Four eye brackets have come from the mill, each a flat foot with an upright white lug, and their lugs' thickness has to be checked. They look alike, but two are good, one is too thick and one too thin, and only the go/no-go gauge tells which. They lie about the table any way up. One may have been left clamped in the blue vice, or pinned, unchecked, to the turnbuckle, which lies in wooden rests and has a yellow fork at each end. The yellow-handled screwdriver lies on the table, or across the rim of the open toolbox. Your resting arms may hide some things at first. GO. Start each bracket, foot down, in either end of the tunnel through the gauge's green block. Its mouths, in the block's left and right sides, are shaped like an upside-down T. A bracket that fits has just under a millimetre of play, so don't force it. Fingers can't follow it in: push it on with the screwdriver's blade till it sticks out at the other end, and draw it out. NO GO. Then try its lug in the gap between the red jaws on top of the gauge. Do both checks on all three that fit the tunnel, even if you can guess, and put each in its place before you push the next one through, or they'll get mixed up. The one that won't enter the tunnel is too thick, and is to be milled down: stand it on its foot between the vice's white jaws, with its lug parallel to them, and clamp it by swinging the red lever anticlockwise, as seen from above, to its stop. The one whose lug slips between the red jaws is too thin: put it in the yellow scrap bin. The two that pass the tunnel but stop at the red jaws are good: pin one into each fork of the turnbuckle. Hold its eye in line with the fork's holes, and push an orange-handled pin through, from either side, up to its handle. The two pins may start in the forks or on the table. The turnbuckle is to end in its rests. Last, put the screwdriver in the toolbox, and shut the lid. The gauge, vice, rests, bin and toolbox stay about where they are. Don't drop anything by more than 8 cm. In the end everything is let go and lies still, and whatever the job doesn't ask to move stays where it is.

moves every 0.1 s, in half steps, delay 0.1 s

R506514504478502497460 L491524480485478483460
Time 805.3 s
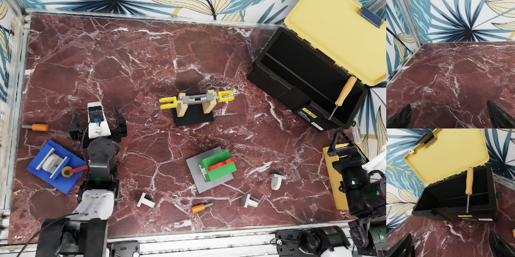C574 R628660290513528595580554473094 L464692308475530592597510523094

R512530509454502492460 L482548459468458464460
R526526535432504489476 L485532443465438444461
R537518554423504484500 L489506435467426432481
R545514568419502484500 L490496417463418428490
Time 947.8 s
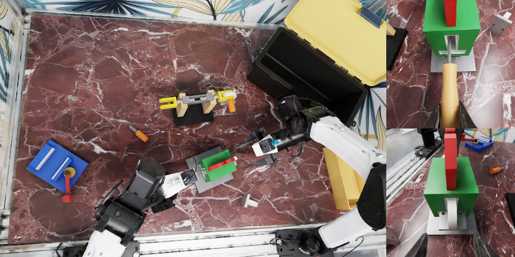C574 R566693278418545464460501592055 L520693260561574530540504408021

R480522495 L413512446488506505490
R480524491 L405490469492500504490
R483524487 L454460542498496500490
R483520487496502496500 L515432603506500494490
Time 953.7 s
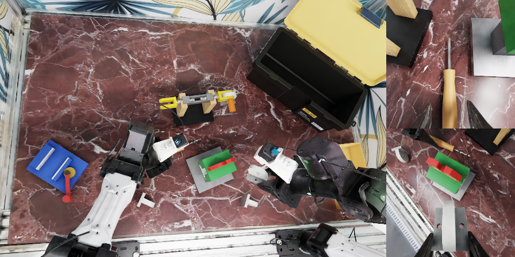C574 R569662261463592512562515577040 L517707282558576529545500411044

R423464518490590457490
R435502525496572468490
R447528527499556476490
R481544521503538484490
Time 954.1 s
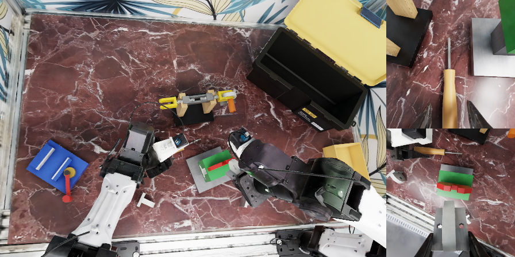C574 R553657261486598513586505551040 L517707282557576529545500411044

R491544520506524490490
R495526520510514498490
R491514522510510502490
R485498523512506507490
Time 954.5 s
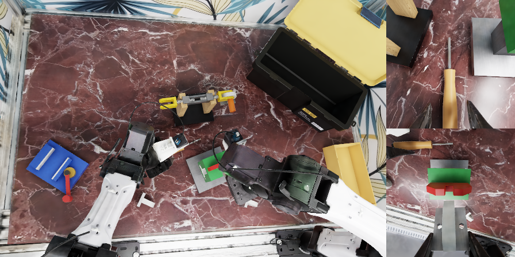C574 R553664260496599511591499542040 L517707282557577529545500411044

R485494523512506507490
R487494521512504505490
R489494521512504505490
R489496517510504504490
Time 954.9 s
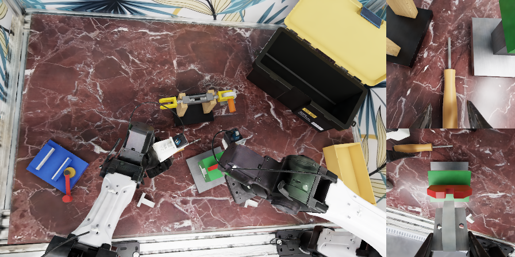C574 R553665261495599513591499541040 L517707282557577529545500411044

R491496514506502502490
R496498508
R498498504
hold
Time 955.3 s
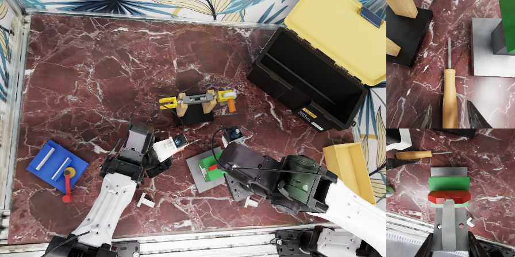C574 R552664263494599516592499540040 L517707282557577529545500411044

hold
hold
hold
R500504500
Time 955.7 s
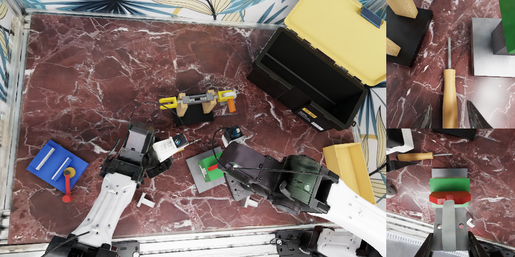C574 R551663263493598517592500540040 L517707282557577529545500411044

R500504500
R500504500
R502504498
R502504498
hold
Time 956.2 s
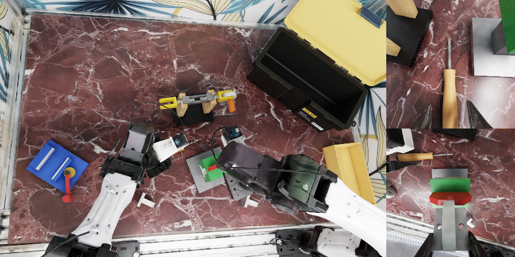C574 R551664263494598517592499540040 L517707282557577529545500411044

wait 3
R500508496500502504490
R500516494500504508490
R502524492500504508490
R502516490500504510490
R502500494501504512490
R500492494502504510490
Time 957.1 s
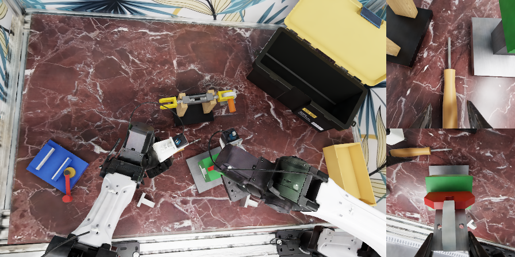C574 R552669263495599515592499539040 L517707282557577529545500411044

R500488496502504510490
R500488496502504508490
R500488496502502508490
R502488496502502508490
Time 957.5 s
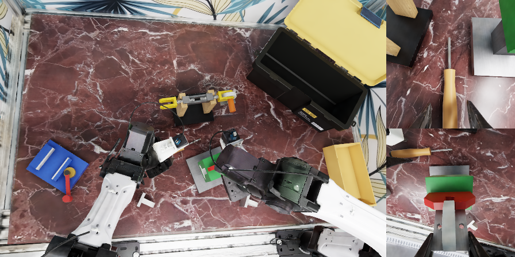C574 R552669262494599515592500538040 L517707282557577529545500411044

R500488496502502506490
R500492496
hold
hold
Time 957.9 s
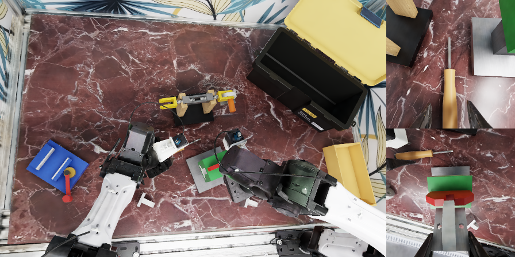C574 R552668262491598516593502537040 L517707282557577529545500411044

hold
R500504498
R500508498500498500490
R500512500
R498514500
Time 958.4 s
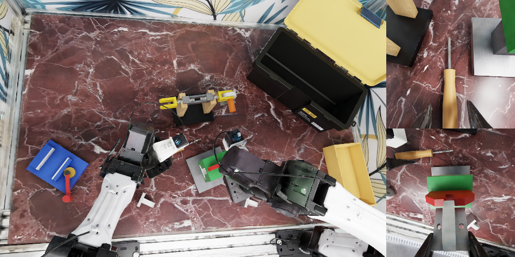C574 R552669262491598516593503537040 L517707282557577529545500411044

R498514500
R498514502
R498508502
R498504502
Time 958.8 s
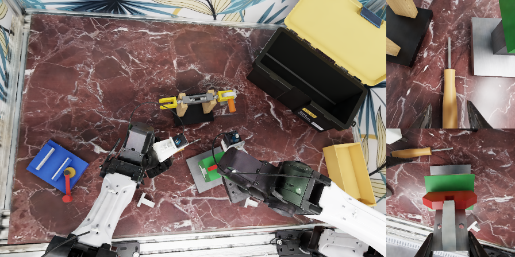C574 R552671262491598516593502537040 L517707282557577529545500411044

hold
hold
hold
R506478498500498498490
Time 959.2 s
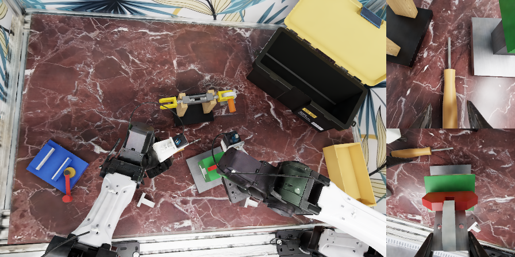C574 R552672262491598516593502537040 L517707282557577529545500411044

R514460493496498494490
R518438497498498496490
R522428499500498498490
R570450503500494496490 L485496469481506519500
R616468508500490494490 L471494437462510538500
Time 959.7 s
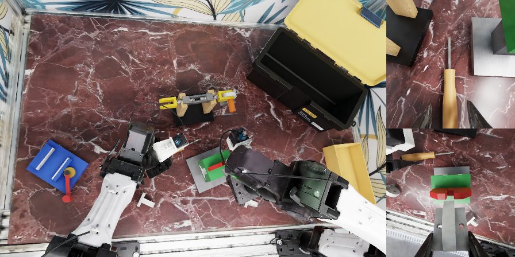C574 R553662262489598517593504537040 L517707282557577529545500411044

R660486512498486492490 L466452420459520558500
R674498512498482492490 L466418408461528568500
R666514512493468488490 L459404390464536576500
R656524514489454481490 L448406375466540582500
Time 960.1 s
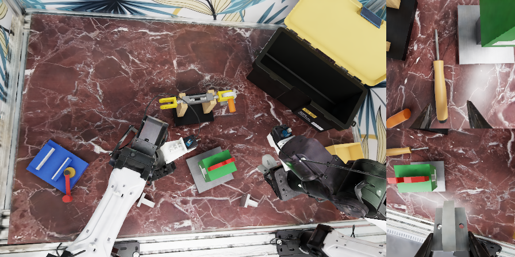C574 R578659264490598518593503538040 L516697276540590515537499407044

R645530517483444479490 L444424371470544589500
R641532517479438477490 L444432377478546591500
R639534515475436475490 L453452394490550590500
R640534513473432473490 L458474408498552588500
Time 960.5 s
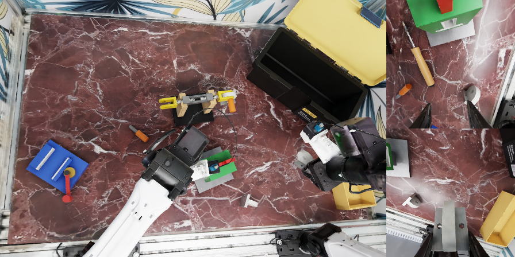C574 R604662269498599512586495550040 L516682261508600505512504401044

R639536515469432470490 L460510420504552584500
R643542517466432466490 L461532432510552581500
R645546525466432462490 L454554452511544569500
R647548531468432462490 L450572466509538561500
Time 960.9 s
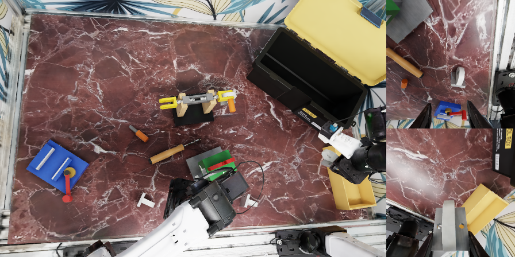C574 R627667273511599502571491569040 L516684247476596510478505403044

R644548539470432460490 L449562487508526546500
R644552543470432460490 L458550500506520534500
R638558543470434460490 L474526507505512522500
R634562541470438460490 L482510505503508516500
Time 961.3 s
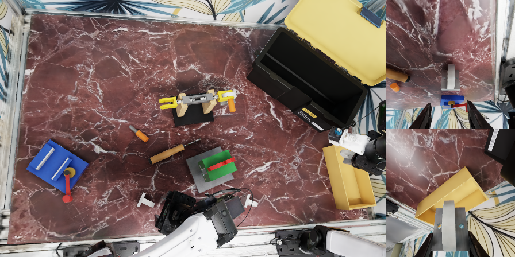C574 R649674278529596495548490587040 L510695243459589517465501406044

R611566531472448467490 L488502503501506514500
R591568522475456473490 L486500499499506514500
R562564507477470483490 L484498497497504514500
R542560494479482489490 L484498497497504514500
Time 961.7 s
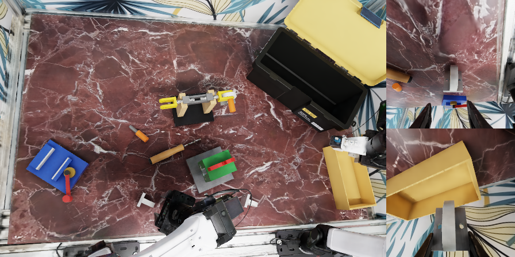C574 R663684281543590494526494596040 L510696244458589519464503407044

R526540493482490493490 L484498497497504514500
R518526493486494495490 L486496495498504510500
R514514495488496497490 L488496495498502508500
R512514491488498497490 L492496498
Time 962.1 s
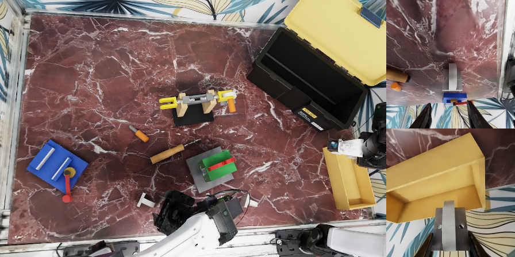C574 R666689282547588493520496598040 L509696244455587520462501408044

R511514488486498499490 L496498498
R511514487486500499490
R509512488488500499490
R504506490492500500490
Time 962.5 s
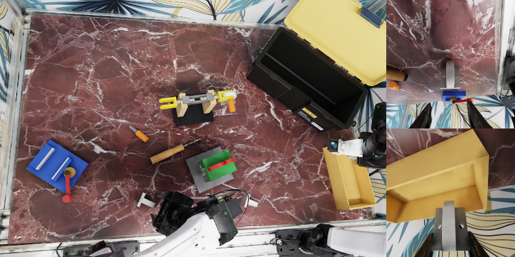C574 R668690281547588491520499598040 L508695243453586519462499408044

R500500492
R500500494
R498500496
hold
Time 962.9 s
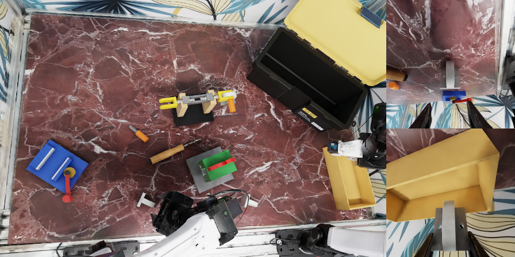C574 R668691281548587489520501598040 L508695243453586519462499408044

hold
hold
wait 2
R506518504506500498490 L500518506502502496500
R512536505510502498490 L498536510506506494500
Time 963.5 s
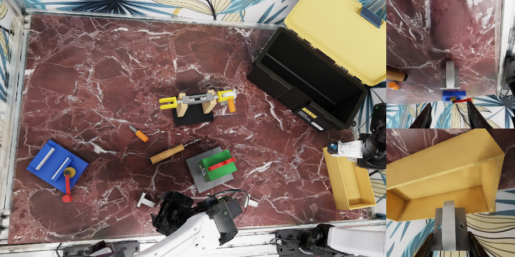C574 R668691280547587489520502598040 L508696243453586519462499408044

R512556499508502498490 L487548511506506496500
R512562499508500498490 L481548513506506498500
R506562500506498498490 L483542517506504496500
R502558500502498500490 L485538519504504496500
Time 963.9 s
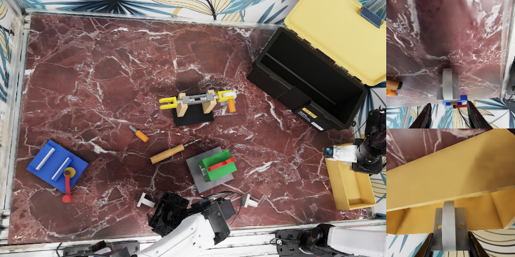C574 R669699277547587488521502598040 L505702243452585521459499409044

R502538506 L485534517
R504518510 L483532515502502498500
R504506510506500498490 L489522512
R502504508 L496514510
